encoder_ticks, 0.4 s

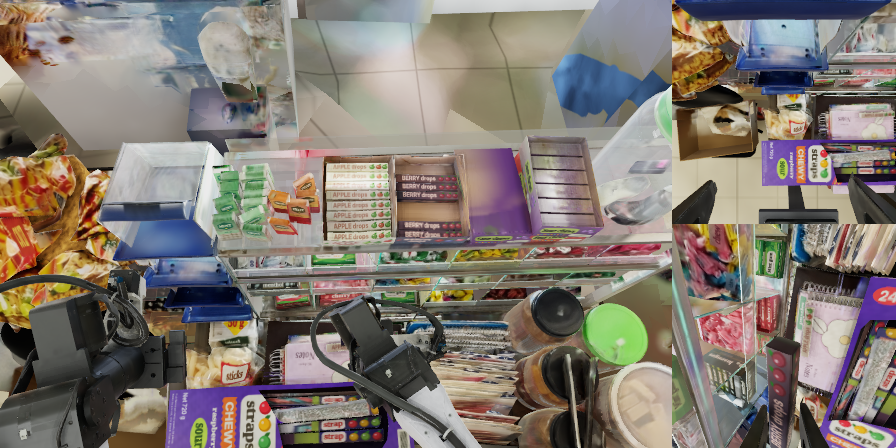R joints 30 84 67 -54 10 114, 297 -69 290, 37 2 -93, -92 -8 -37, 21. L joints 12 78 98 -85 5 11, 274 255 449, 44 1 -90, 0 -100 -1, 92. Camera 140 -11 1132, 41 -1 -91, -3 -100 -1
2393,3009,2813,1437,2164,3346,21,2182,2931,3163,1082,2108,2177,92

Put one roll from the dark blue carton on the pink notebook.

2422,3097,2730,1536,2129,3371,18,2182,2931,3163,1082,2108,2177,92
